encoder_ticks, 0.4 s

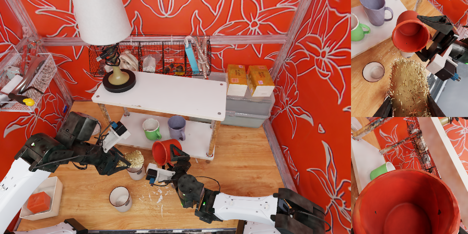R joints 66 73 28 41 44 -63, 248 -28 225, 92 38 -4, 19 -38 91, 79. L joints -32 67 85 -74 24 7, 185 112 299, 21 -63 -75, -76 -59 28, 43. Camera -126 -55 882, 64 0 -76, -1 -100 -1
2800,2874,2367,2520,2547,1336,79,1683,2806,3013,1209,2325,2127,43

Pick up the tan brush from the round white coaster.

2806,2869,2381,2565,2568,1337,68,1686,2795,3027,1277,2322,2130,33
